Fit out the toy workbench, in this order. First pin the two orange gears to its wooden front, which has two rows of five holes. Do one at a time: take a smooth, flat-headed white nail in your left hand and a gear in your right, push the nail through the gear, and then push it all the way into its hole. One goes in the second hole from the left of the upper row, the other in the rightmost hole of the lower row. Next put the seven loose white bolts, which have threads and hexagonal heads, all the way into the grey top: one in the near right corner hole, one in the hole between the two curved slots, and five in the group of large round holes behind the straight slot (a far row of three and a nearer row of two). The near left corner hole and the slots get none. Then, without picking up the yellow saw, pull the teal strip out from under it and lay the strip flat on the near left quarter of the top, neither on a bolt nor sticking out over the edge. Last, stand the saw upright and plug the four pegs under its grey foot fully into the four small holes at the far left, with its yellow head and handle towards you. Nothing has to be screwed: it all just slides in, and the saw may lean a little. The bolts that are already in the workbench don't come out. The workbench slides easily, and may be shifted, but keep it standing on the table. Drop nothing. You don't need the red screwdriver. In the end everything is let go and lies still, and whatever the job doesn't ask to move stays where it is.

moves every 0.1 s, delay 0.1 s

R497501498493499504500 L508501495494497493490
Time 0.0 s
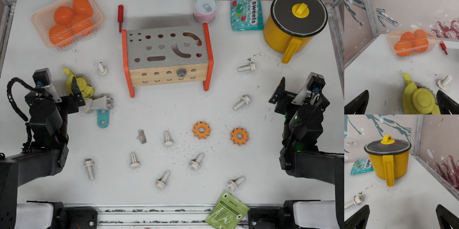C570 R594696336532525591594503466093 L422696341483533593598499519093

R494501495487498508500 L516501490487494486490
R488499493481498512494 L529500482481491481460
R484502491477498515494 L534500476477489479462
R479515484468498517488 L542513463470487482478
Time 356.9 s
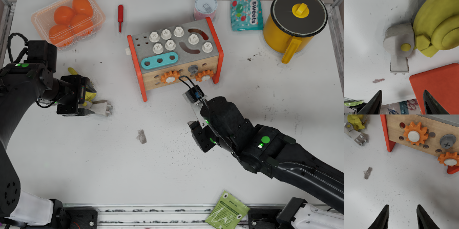C570 R518687308462577551581501559038 L448702327545588512507484598056

L497521499496498505500
L497521499496498505500
L498521499496498505500
L498521498496498505500
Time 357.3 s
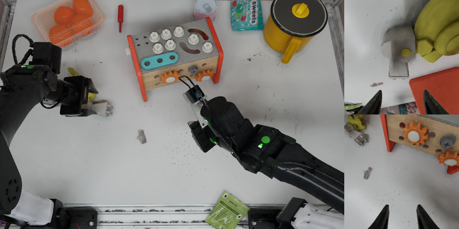C570 R518687308462577551581501559038 L448705327544589512506484599056

L498521498497498505500
L497521499497498505500
L497521499497498506500
L497521499496498506500
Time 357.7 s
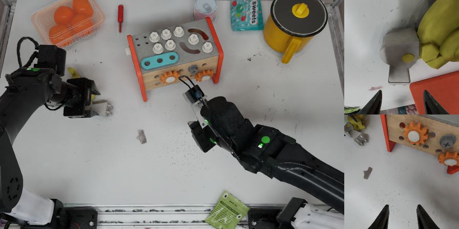C570 R518687308462577551581501559038 L449708328542590512505484599056

L497521498496499505500
L497520498496499504500
L496519497496499504500
L497518497497499504500
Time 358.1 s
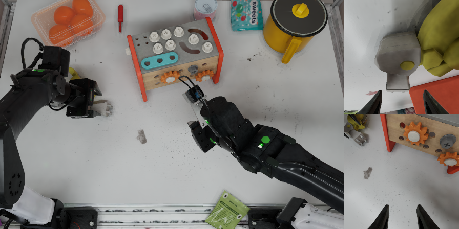C570 R518687308462577551581501559038 L450711329542590512504485599056

L497518496497499504500
L497518496497500504500
L497517496496500504500
L496516497496500504500
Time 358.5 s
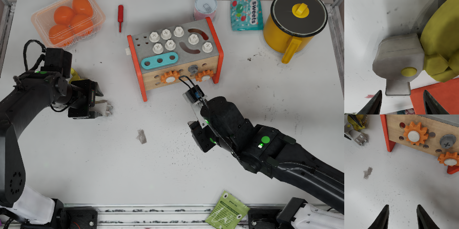C570 R518687308462577551581501559038 L450713329541590513504484599056

L496516496496500504500
L496515496497499504500
L496515496497499504500
L497515495496499504500
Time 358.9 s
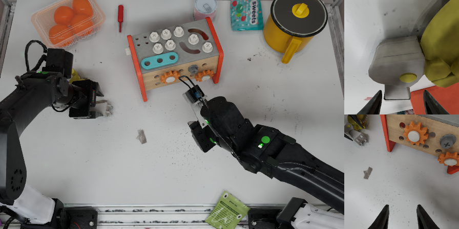C570 R518687308462577551581501559038 L451714329541590513504484599056

L496513496496500504500
L496513495496500504500
L495512495496500504500
L495511496497500504500
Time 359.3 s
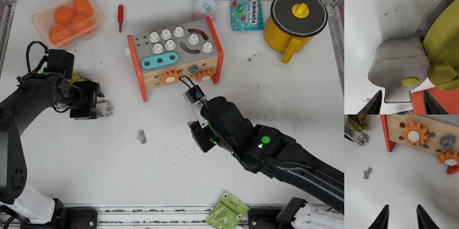C570 R518687308462577551581501559038 L451714329541590513504484599056

L495511496497500504500
L495511496497500504500
L495511495496500504500
L496511495496500504500
L496510495497500503500
L497508495497500503500
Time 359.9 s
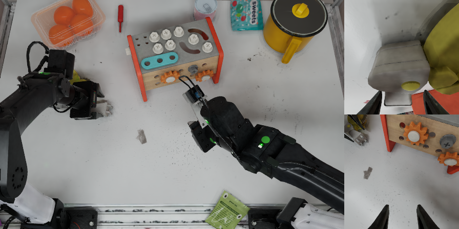C570 R518687308462577551581501559038 L450715329540591512504485599056

L497508496497500502500
L497507496497500502500
L497507496497500502500
L497507496497500502500
L497507496497500502500
L497507496497500502500
L497506496498500502500
L498504497
L499502497
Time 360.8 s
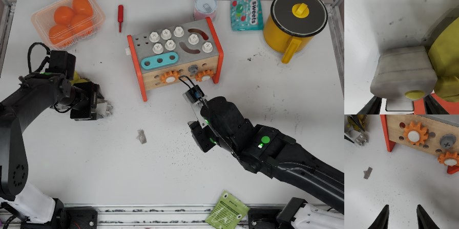C570 R518687308462577551581501559038 L450717328539591511504487599056

L499501498
L499501498
L499501498
L500501498
L500501498
L500501498
L500501498
L500501498
L500501498
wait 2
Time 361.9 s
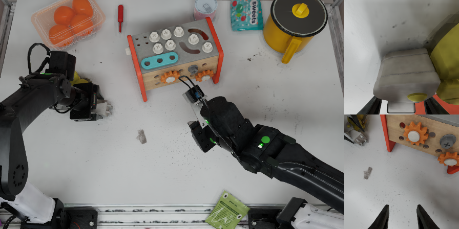C570 R518687308462577551581501559038 L450717328538592510504487599056

hold
hold
R500492519496489501493 L500499500500500500460
R500483538491479501493 L500499500500500500460
R499471563490470507494 L500499500500500500461
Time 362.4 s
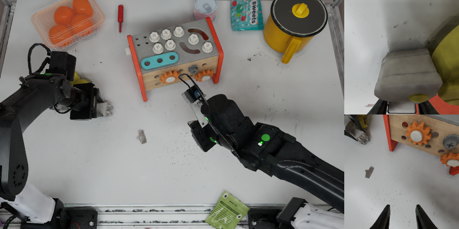C570 R519686313460579545578504562032 L450717328538592510504487599036

R495465569492462513500 L500500500500500500465
R491467563497455520500 L500487500500500500465
R489470556501451525500 L500475500500500500465
R488472549506452531500 L503449503
